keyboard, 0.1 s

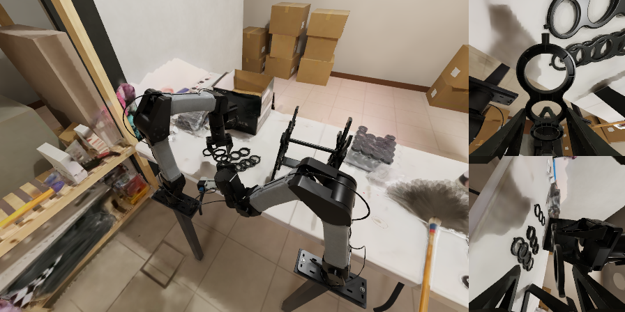R -40 582 502, -21 28 94, -9 -96 26, 79. L -58 575 576, 9 96 -26, 97 -3 23, 59. Camera 706, 0 71 71, 100 0 0

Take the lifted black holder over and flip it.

R> x1 L> f2 x11
